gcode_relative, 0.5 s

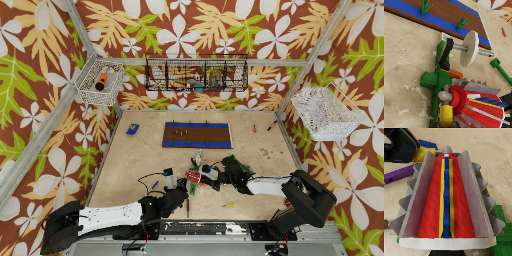R 212 11 70, 13 86 -50, 99 -17 -2, 14. L 191 97 111, 82 -38 -43, -11 -85 52, 10. Camera -109 64 874, 63 0 -78, 0 -100 1

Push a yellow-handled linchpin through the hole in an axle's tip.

T1 G91 G1 X-1.1 Y-5.2 Z2.0 A-0.3 B-0.1 C-0.3 S32.3
T2 G91 G1 X-3.7 Y2.7 Z2.3 A0.2 B0.4 C0.2 S29.6
